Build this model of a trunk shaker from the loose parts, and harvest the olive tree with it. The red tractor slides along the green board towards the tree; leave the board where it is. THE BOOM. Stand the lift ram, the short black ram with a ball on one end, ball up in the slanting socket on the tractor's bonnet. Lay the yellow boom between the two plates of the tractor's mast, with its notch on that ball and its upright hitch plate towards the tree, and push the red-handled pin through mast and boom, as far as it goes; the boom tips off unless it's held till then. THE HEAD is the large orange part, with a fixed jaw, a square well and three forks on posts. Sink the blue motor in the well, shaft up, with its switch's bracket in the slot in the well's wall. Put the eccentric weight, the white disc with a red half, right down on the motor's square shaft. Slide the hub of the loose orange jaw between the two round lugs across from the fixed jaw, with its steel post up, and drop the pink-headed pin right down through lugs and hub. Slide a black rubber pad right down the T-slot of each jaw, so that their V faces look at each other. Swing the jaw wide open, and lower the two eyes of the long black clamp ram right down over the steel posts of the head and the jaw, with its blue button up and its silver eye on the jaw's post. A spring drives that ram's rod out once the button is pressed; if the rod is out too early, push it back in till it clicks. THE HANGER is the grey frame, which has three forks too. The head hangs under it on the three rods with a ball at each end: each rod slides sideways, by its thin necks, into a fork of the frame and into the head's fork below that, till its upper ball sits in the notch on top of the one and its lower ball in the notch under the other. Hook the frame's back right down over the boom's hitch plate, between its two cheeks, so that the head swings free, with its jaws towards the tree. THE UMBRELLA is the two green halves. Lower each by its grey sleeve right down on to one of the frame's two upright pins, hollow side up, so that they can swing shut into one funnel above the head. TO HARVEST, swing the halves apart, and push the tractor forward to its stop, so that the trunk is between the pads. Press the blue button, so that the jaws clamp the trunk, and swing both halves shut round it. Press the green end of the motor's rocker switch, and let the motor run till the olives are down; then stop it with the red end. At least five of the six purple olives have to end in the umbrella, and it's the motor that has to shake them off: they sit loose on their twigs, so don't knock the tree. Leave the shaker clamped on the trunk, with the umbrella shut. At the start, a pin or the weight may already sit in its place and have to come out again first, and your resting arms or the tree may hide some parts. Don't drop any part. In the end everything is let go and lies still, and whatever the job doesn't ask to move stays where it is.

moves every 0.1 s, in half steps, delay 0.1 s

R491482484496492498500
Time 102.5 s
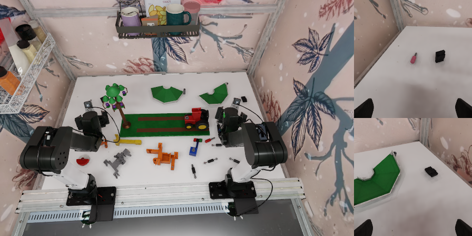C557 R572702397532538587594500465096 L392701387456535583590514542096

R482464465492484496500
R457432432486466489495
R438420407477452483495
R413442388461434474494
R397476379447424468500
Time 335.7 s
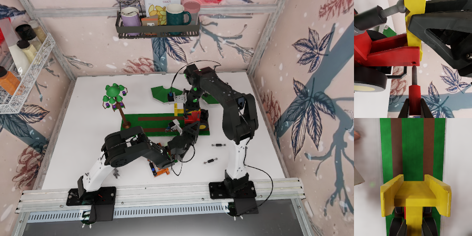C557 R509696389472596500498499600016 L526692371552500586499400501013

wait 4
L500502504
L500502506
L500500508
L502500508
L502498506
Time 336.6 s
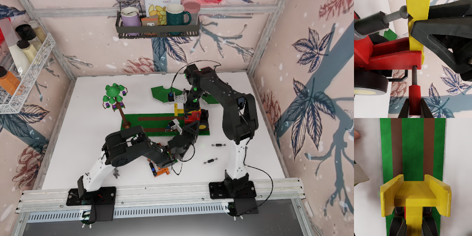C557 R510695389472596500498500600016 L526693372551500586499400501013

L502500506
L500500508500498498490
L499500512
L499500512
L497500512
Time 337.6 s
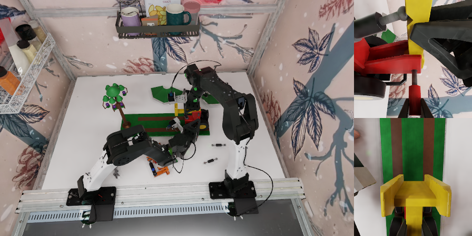C557 R510695389473596500498500600016 L526693374551499586498400501013

L496500508
L496500508
L494500508
L496502508
L496500506
L496500506
L496500506
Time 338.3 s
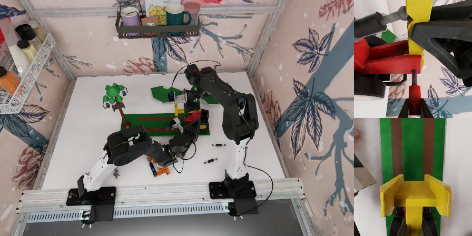C557 R510696389473596500498500600016 L527693374551499586497400500014

L496500506
L496500506
L496500506
L495500512498500502490
L495500516
L495500520
L495500526500502504490
L495500530
L492500534500504506490
L492500540500504506490
L492500544500504506490
L492500540500504506490
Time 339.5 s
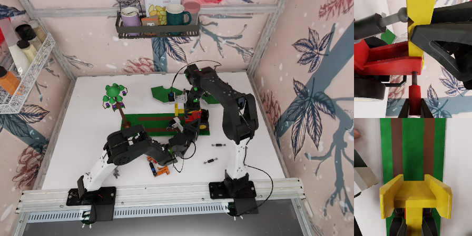C557 R510696389473596500498500600016 L527693376552499585497400501014

L493500528
L493500526
L491500528
L491500528
L491500528
L491500528
L493500526
L493500526
L491500528
L491500528
L491500528
L491500528
L491498522498500504490
L491498518496500504490
L491498514492500504490
L494496510490502504490
L495498512496496506490
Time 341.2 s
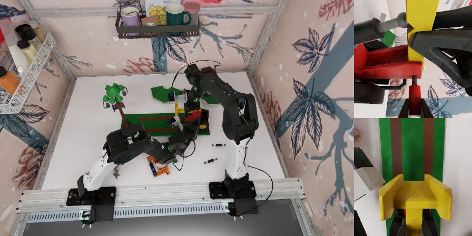C557 R510696389473596500498500600016 L527692377552500585497400502014

L495502514502492506490
L493504516508496506490
L491504520514502507490
L489502522508510506490
L489498524500514506490
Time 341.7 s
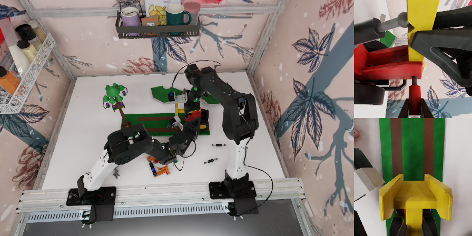C557 R510696389473596500498500600016 L527693377551498586497400499014

L489498526496508506490
L491498528496500506490
L491498528496500506490
L491498528496500506490
L491498528496500508490
L491498528496500508490
L491498528496500508490
L491498528496500508490
L491498528496500508490
L491498528496500506490
L491498528496500506490
L491498528496500508490
L491498528496500508490
L491498528496500508490
L491498528496500506490
L491498520496500506490
L491500512496500506490
L492500506496500508490
L492500498496500508490
L492500490496500508490
L493500482496500508490
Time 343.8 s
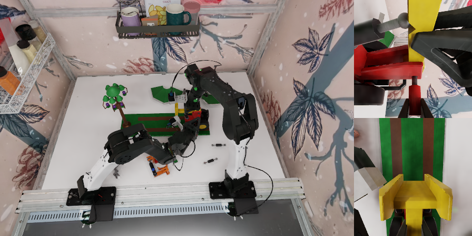C557 R510696389473596500498500600016 L527693377552498585496400500014

L493500476498500506490
L493500468498500506490
L494502462498500506490
L492502456498500506490
L490502450498500506490
L493502444498500506490
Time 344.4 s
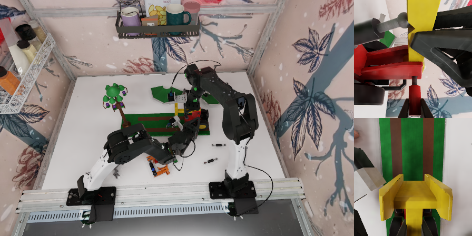C557 R509696389473596500498499600016 L526693377552498586497400500014

L497502438498500506490
R504500500 L497500440
R504500500 L498500454498504506490
R504500500 L500494464500506504490
R504500500 L505480470500508500490
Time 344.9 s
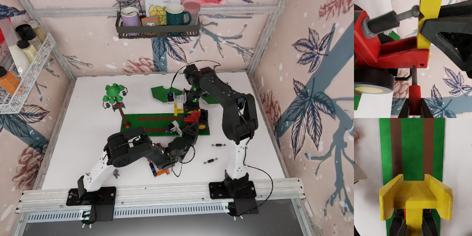C557 R509696389473596500498499600016 L524696371549502587500400502014

R504500500 L507476474502510498490
R504500500 L509476478502510498490
R504500500 L509476482502512498490
L511474484502512498490
L511474488502512498490
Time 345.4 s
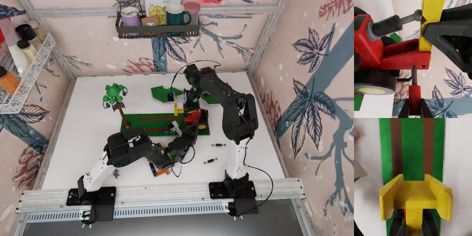C557 R509696389473596500498500600016 L524696372548502588501400502013

L510474490502514498490
L513472487502514498490
L513472487502512498490
L511472486502510498490
L509472486502510498490
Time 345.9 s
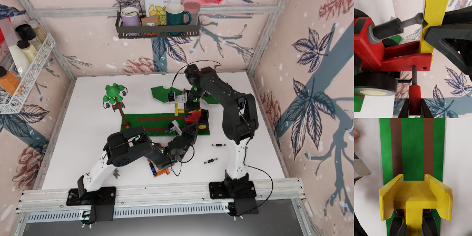C557 R510696389473596500498500600016 L524696372550503587501400502013

L509470486502510496490
L509470486502510496490
L507472486502508496490
L505478488502506496490
L505492488
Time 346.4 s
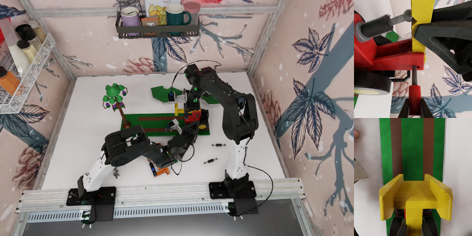C557 R510696389473596500498500600016 L525692372551501586499400501013

L504506490
L502508490
L502506492
L502504496
hold
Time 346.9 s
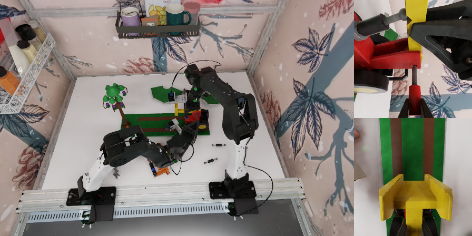C557 R510696389473596500498500600016 L525693371552502585500400502013

hold
L504500490
L507500484
L507502484
L505502484
L503502486
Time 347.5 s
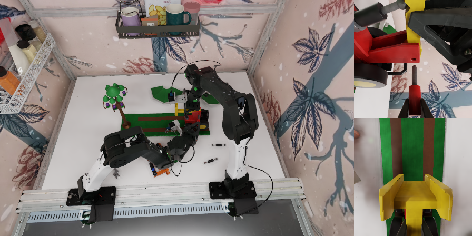C557 R510696389473596500498500600016 L526692369554501584499400501013

L501504488
L498504492
L496504496
L496504500502496500490
L498504500
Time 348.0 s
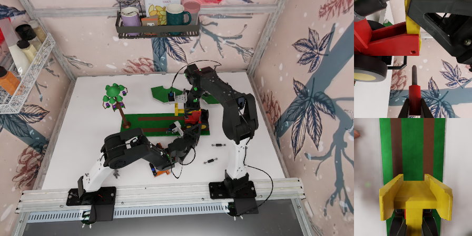C557 R510696389473596500498500600016 L527692367554500584499400501013

L500504498
L502508496
L500510498
L500510500
L498510502
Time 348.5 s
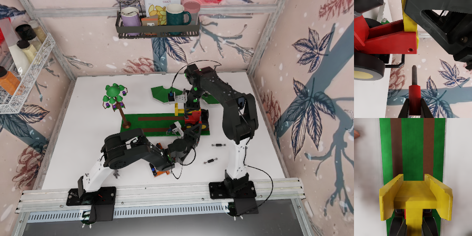C557 R510696389473596500498500600016 L528691366555499584498400501013

L498510502
L498510502
L500510502
L500510502
L502508500
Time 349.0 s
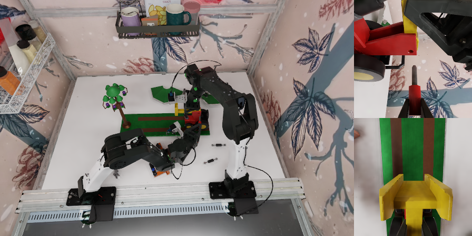C557 R510696389473596500498500600016 L527692367553500585498400501013

L502504500
hold
hold
hold
hold
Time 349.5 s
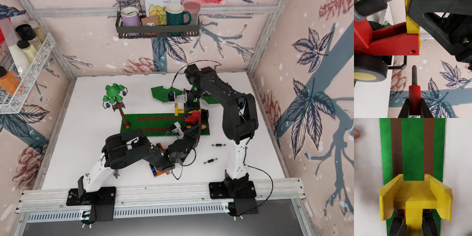C557 R510696389473596500498500600016 L527692367553500585499400500013

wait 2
L500502504
L500502504
L500502506
L500502508
L498502510
L498502510500500498490
L498502510
L497502512
L497498514500498498490
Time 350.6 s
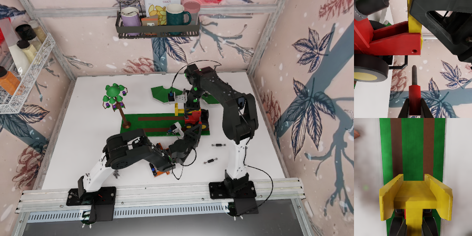C557 R510696389473596500498500600016 L528693367553500585499400500013

L495496516
L493498518
L493500518
L493502518500496500490
L495500516
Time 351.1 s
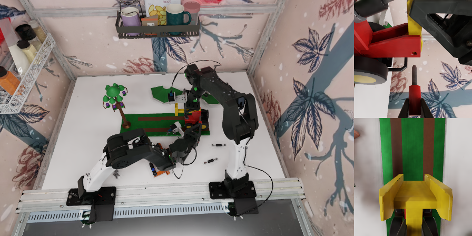C557 R510696389473596500498500600016 L528693368552499585499400500013

L493502516
L493502516
L491502518
L493502518500498500490
L493502516
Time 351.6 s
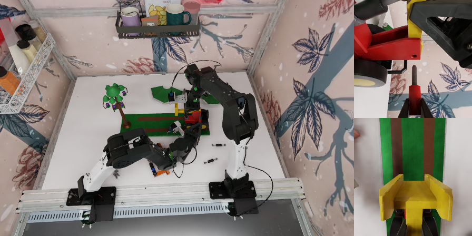C557 R510696389473596500498500600016 L527693369551499586498400500013

L495502512
L496502510
L496500510
L496500510
L496502510
L496502506
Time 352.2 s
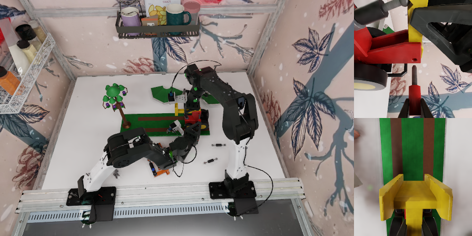C557 R510696389473596500498500600016 L527693370551499586498400500013

hold
hold
hold
hold
hold
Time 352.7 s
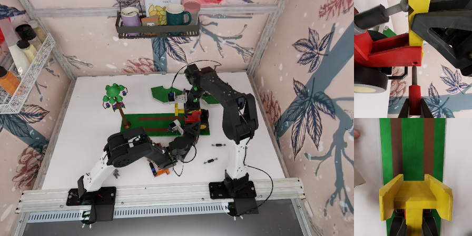C557 R510696389473596500498500600016 L527693371551499586498400500013

hold
L500500500
L498498500
L498498502
L496498502498498500490
L496498502
L496498504
L496498504
L496498504
L496498502
L496498502
L498498502
L498496502
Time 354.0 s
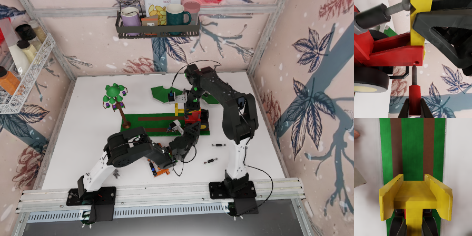C557 R510696389473596500498500600016 L527694371551500586499400501013

L498494502
L498492500
L498492500
L500492500
L500492500
L498492500
L500492500
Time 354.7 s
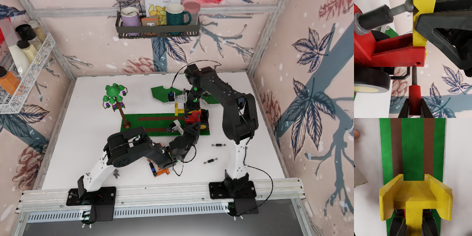C557 R510696389473596500498500600016 L527694371551500586499400501013

L500494500
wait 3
L500502500
L500500504
L500500506
L498500508502498498490
L500500508
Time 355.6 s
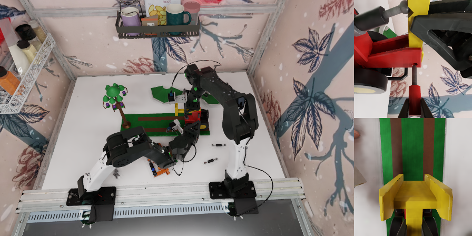C557 R510696389473596500498500600016 L526693372550500587498400501013

L500498508
L502500510
L502500510
L503500514
L503500516502498498490
L503500518
L501502520502496498490
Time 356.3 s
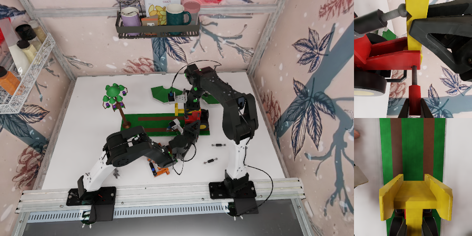C557 R510696389473596500498500600016 L526692373550500587498400501013

L501502518
L501502518
L499502516
L499502516
L499502516
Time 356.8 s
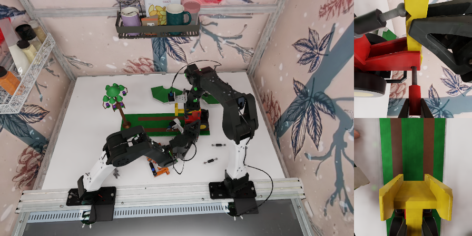C557 R510696389473596500498500600016 L527692373550500587498400501013

L499502516
L499502514
L498500508
hold
L498500506
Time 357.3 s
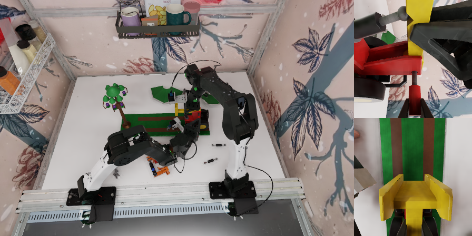C557 R510696389473596500498500600016 L527693375549499587497400500013

L498500510500502500490
L495498516
L495498520500504502490
L495498520500504502490
L495498520498504504490
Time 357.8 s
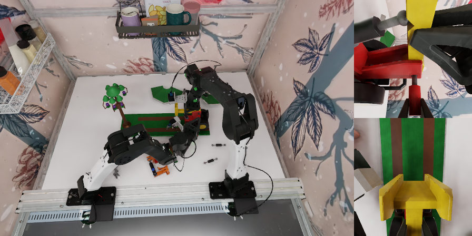C557 R510696389473596500498500600016 L527693377551499586497400500013

L495498522
L495498526498504504490
L495498526498504504490
L495498526
L495498526
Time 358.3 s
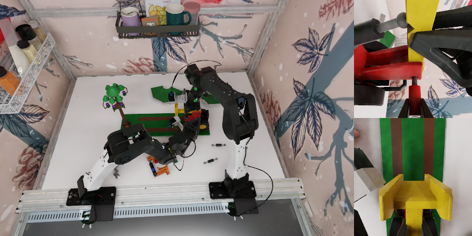C557 R510696389473596500498500600016 L527693377552499586497400500013

L493498526
L493498526
L493498526
L493498526
L493498526
L493498526
L495498526
L495498526
L493498526
L493498526
L493496522496502504490
L493496516494502504490
L493496512490502504490
L494494508488502503490
L496498510494498504490
L497500514500492506490
L495500516508498504490
L493502520512504505490
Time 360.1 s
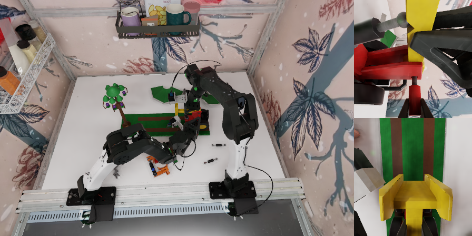C557 R510696389473596500498500600016 L527693377551500586498400501013

L493500522506510504490
L491496524498514504490
L493496526496508504490
L495496528494500504490
L493496528494498504490
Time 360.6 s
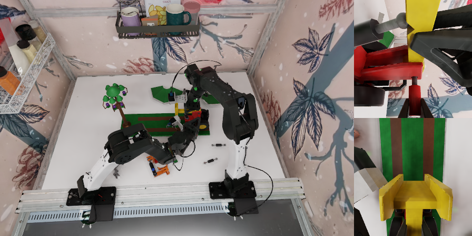C557 R510696389473596500498500600016 L527693377553497585497400499014

L493496528494498504490
L493496528496500504490
L493496528496500504490
L493496528496498504490
L493496528494498504490
L493496528494498504490
L493496528496500504490
L493496528496500504490
L493496528496498504490
L493496528496498504490
L493496528496498504490
L493496528496500504490
L493496520496500504490
L493496512494498504490
L494498504494498504490
L494498498494500504490
L494498490494500504490
L495498482494500504490
L495498476494500504490
L495498468496500504490
L494500462496500506490
L492500458496498506490
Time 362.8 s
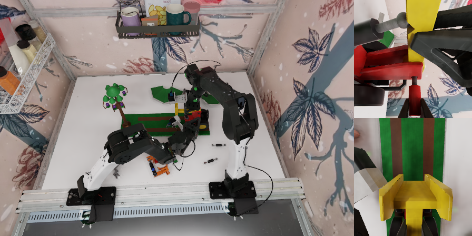C557 R510696389473596500498500600016 L526693377553498585497400499013

L494500450496498504490
R504502498 L499500444
R504502498 L500498446
R504500498 L500498454496502504490
R504500498 L502494464
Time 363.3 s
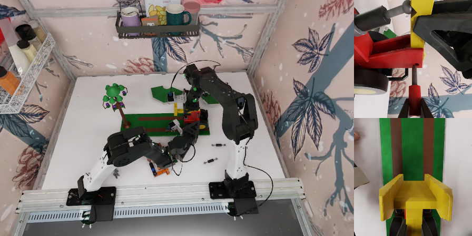C557 R509696389472596500498500600016 L526694372550499586498400500013

R504500498 L503490470498506502490
L505488474498506502490
R504500498 L505490480498508502490
L505490484498508502490
L507492488498508504490
L508492490498510504490
L506492494498510504490
L506492498498510504490
